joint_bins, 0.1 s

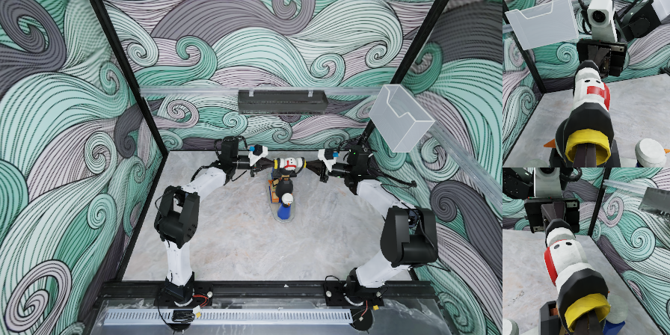R joints -1 94 64 9 -71 -33, 405 -155 264, 34 93 -11, 92 -31 23, 0. L joints -22 111 84 12 63 25, 404 -22 266, 7 -99 -11, -98 -4 -20, 0. Camera -138 68 869, 66 -1 -75, 0 -100 0

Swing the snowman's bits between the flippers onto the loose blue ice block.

128 136 137 129 128 128 0 130 134 137 128 128 128 0
